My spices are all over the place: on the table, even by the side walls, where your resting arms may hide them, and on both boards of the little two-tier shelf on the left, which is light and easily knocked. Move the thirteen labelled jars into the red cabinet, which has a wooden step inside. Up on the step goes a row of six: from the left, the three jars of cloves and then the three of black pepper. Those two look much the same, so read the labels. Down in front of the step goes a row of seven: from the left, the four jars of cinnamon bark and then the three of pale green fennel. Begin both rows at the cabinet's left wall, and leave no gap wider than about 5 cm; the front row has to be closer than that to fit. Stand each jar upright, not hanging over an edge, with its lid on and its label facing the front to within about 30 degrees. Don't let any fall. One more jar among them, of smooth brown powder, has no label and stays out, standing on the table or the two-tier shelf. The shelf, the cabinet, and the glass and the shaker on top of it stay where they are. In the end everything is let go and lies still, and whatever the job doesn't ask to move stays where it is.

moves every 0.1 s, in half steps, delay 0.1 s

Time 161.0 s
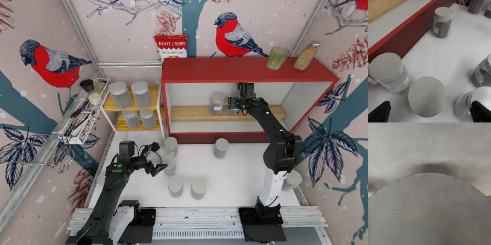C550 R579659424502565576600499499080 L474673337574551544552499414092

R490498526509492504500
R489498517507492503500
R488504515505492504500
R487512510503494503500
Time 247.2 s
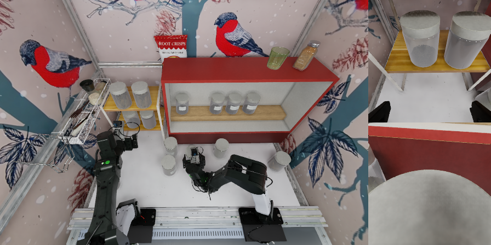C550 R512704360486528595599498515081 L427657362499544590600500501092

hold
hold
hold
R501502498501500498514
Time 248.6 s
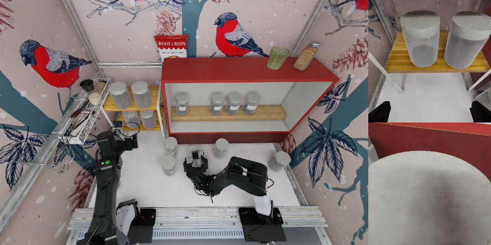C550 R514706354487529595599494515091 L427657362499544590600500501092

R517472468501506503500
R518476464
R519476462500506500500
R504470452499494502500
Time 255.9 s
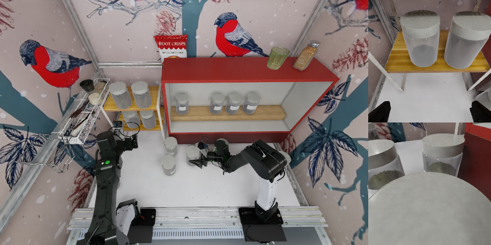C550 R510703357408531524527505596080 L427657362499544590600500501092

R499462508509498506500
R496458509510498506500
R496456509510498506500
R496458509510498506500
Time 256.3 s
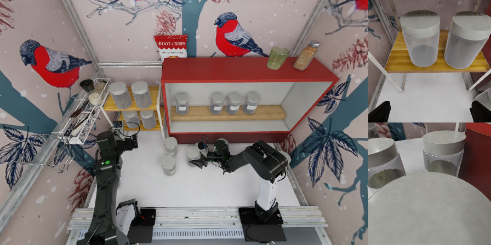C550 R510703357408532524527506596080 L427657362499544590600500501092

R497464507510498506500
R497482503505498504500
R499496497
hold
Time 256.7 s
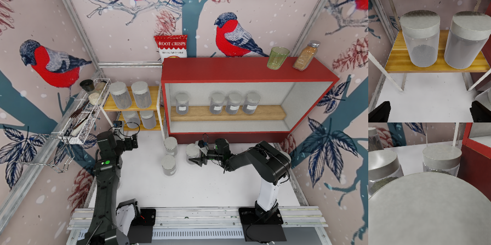C550 R509698358407529524526503596080 L427657362499544590600500501092

hold
hold
hold
hold
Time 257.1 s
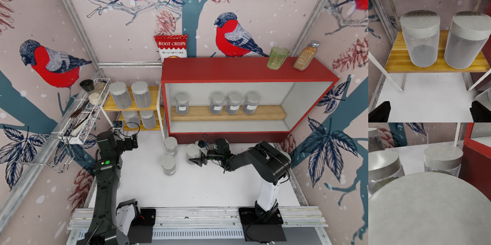C550 R509698357407529524525503597080 L427657362499544590600500501092

R508474512498508499500
R515450521494518498500
R526426527494524498500
R532418534496528499500
R542434536493530495500
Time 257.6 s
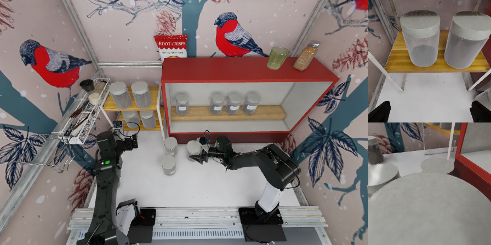C550 R511686360408525530531499595080 L427657362499544590600500501092

R550454537488532493500
R559466536486532492500
R562464538487532495500
R564462538489532496500
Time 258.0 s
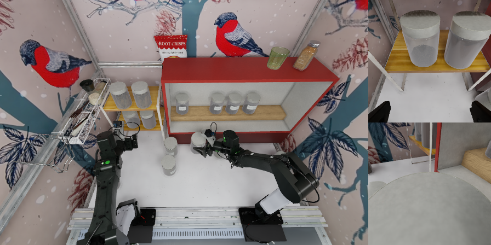C550 R518676364412526540542499591080 L427657362499544590600500501092

R564460538490532498500
R568464535492530499500
R572468535492530499500
R577474535492530499500
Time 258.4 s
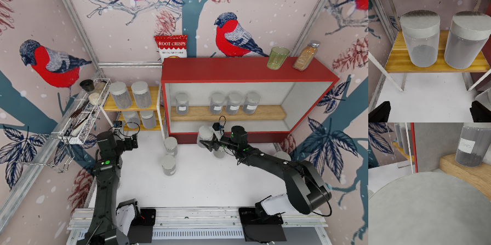C550 R529667370419525553555499584080 L427657362499544590600500501092

R578476535492530499500
R579480534494528500500
R580484532494528500500
R581486530494526500500
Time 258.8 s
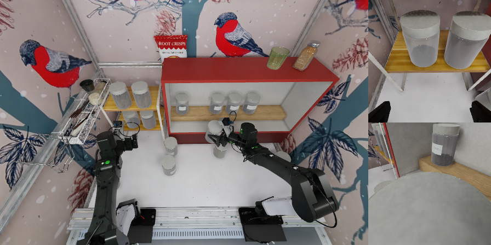C550 R540663374426525562564499577080 L427657362499544590600500501092

R579484529494524500500
R579482529496524500500
R578482527496522500500
R576484526496522500500
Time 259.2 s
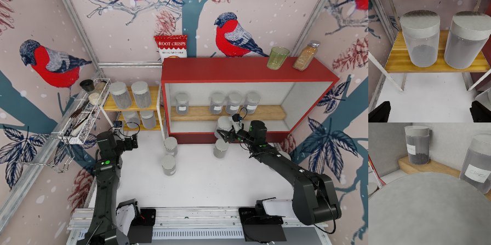C550 R555660380436525573575499566080 L427657362499544590600500501092

R576486526496522500500
R578490527496522500500
R580496527494522500500
R579496529494522500500
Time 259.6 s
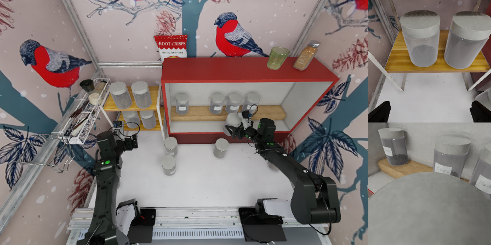C550 R566658384445525579582500557080 L427657362499544590600500501092

R579498529494522500500
R578500531493522502500
R581506530491524501500
R583508531491524501500
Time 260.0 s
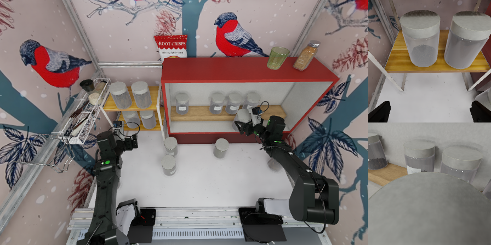C550 R580655388455525586588499547080 L427657362499544590600500501092

R584506531491526501500
R588504533490526503500
R591504532490528503500
R591506530490528503500
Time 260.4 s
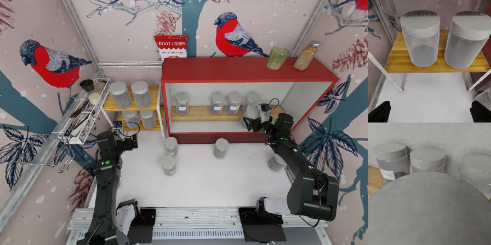C550 R594653393466525591594499535080 L427657362499544590600500501092

R591506530490528503500
R591508530490528504500
R591508530491530505500
R591508530491530505500
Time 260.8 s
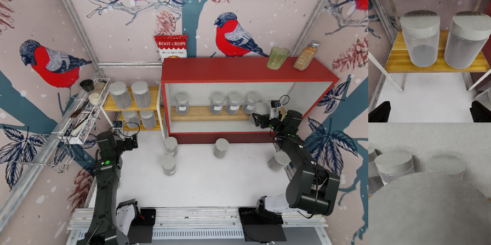C550 R606651396476525594597499525080 L427657362499544590600500501092

R591508530491530505500
R595506531491530505500
R595506531491530505500
R593508537491528505500
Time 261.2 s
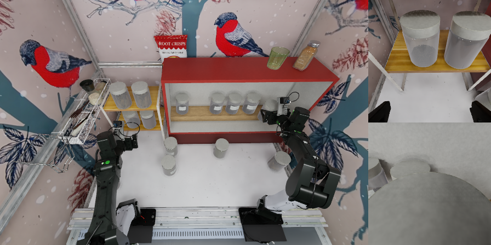C550 R621648401489525596599499511080 L427657362499544590600500501092

R587510541493528506500
R560516554493522506500
R535522563491516505500
R517524576493510506500
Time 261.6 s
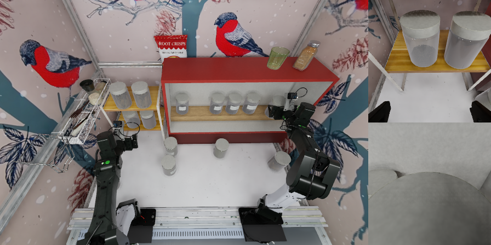C550 R631647408498525597600499502080 L427657362499544590600500501092

R507524585494508504500
R499530590494504504500
R498532585494504504500
R502532561494506504500
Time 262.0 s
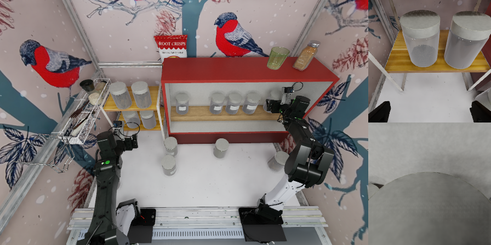C550 R631647419498524597600499503080 L427657362499544590600500501092

R504536549496508505500
R505538543497506503500
R505534543499506504500
R503536531497506503500
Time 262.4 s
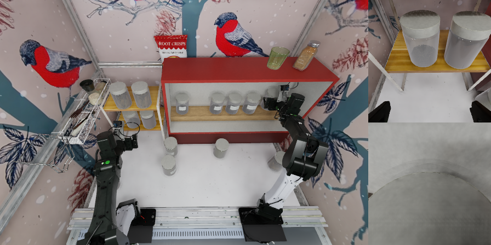C550 R631651426498525597600499503080 L427657362499544590600500501092

R503534519497506503500
R502530512
R503532510497504503500
R503540508494504504500
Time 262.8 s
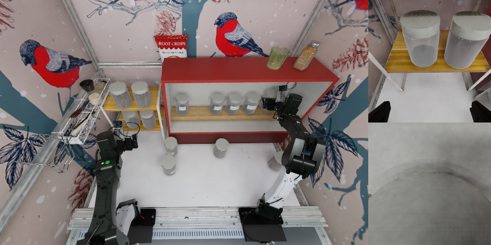C550 R631652428498525597600499503080 L427657362499544590600500501092

R504550506492504503500
R504556506490504504500
R505556504490504504500
R504550506490504503500
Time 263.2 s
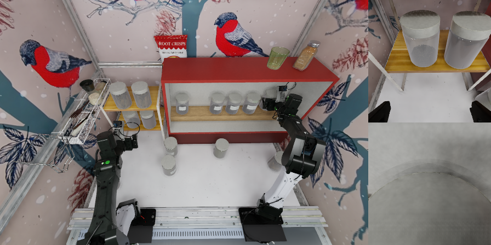C550 R631653428498525597600499503080 L427657362499544590600500501092

R504548506492504503500
R504546506492504503500
R506546507492504503500
R504544506492504503500
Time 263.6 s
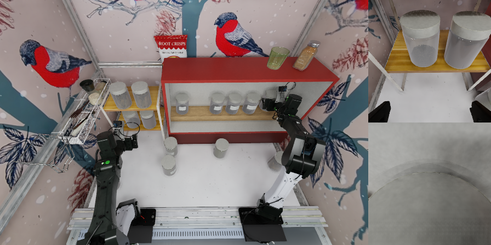C550 R631654428498526597600500503080 L427657362499544590600500501092

R504540506492504503500
R503526503495502502500
R501508503
hold
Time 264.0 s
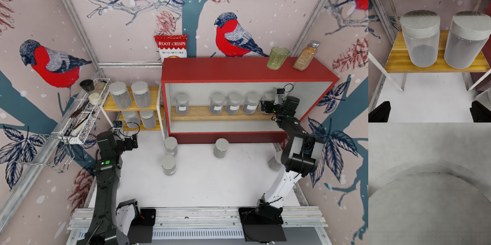C550 R632659428498529596600501502080 L427657362499544590600500501092

hold
R500498500500502500514
R498498499500500500512
R498498499500500500509
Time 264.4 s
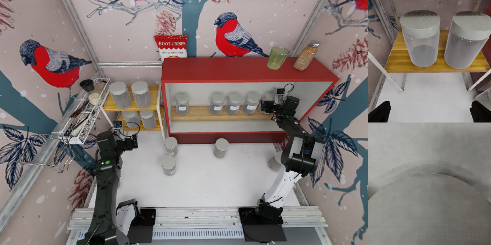C550 R632659428499528596600501501091 L427657362499544590600500501092

hold
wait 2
R494482476502496501500
R491464453505494498500
R491454425505494498500
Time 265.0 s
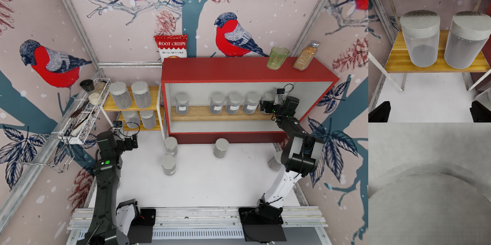C550 R631662427498531595600502501091 L427657362499544590600500501092

R492430411510494497500
R495426403510496496500
R496440402508496497500
R470468417506492496500
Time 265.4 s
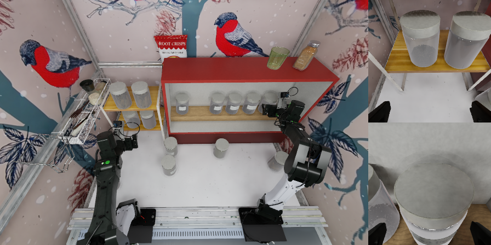C550 R630654413498528596600502502091 L427657362499544590600500501092

R445488433504486495500
R429502446501484496500
R422502454502482494500
R417500459504482495500
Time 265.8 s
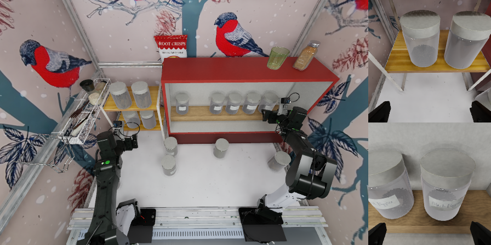C550 R622657403493530595600503506091 L427657362499544590600500501092

R422498458507482494500
R426500460507484494500
R429500461505486493500
R427500462505486493500
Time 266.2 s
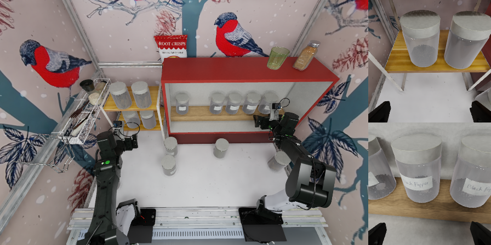C550 R609661397485531594599503514091 L427657362499544590600500501092

R429500463505486493500
R431504462504486495500
R433506463504488495500
R433506463506488496500
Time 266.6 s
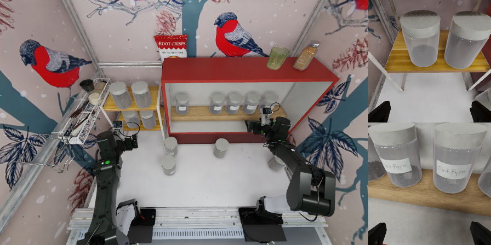C550 R596664391477532592597503523091 L427657362499544590600500501092

R431506462505488498500
R433506463505488498500
R434504465505490498500
R435506463505490498500
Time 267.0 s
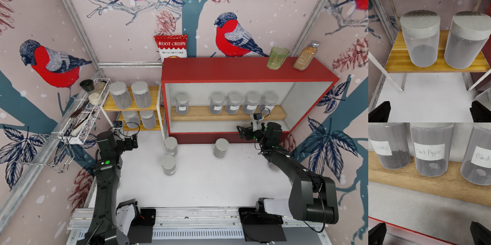C550 R583669385470533589595503531091 L427657362499544590600500501092

R435506463504490500500
R437506464504490500500
R437506464504490500500
R437506464504490500500
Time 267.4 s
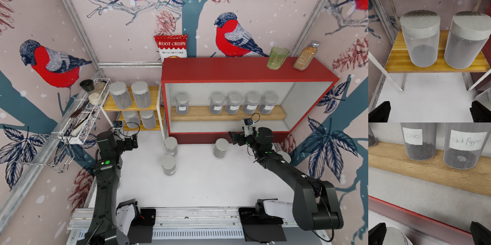C550 R571673379463534586592502539091 L427657362499544590600500501092

R438506462504490500500
R439506463504490500500
R439506463504490500500
R439506465506492502500
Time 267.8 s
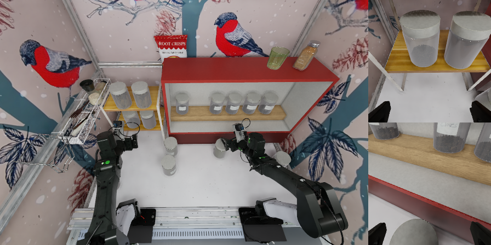C550 R559676372455536582588502547091 L427657362499544590600500501092

R439506465506492502500
R440510466504492501500
R440512466502492501500
R440514466502490501500
